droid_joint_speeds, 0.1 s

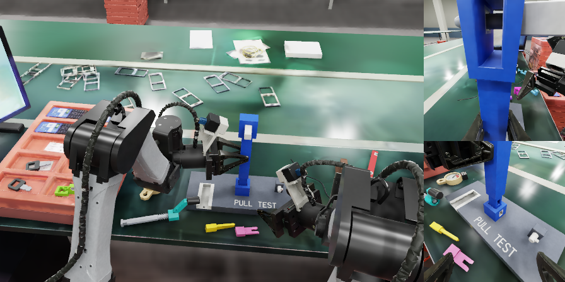R joints -13 82 19 22 -50 -34, 305 -135 79, 64 65 -42, 71 -70 1, 93. L joints -14 119 50 66 67 2, 385 -51 146, 17 -99 -2, -99 -17 2, 27. Camera -262 -45 730, 76 8 -64, 10 -99 0

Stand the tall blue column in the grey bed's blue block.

[0.00, 0.00, 0.00, 0.00, 0.00, 0.00, 0.00, -0.03, 0.05, -0.03, 0.16, -0.02, -0.03, 1.00]
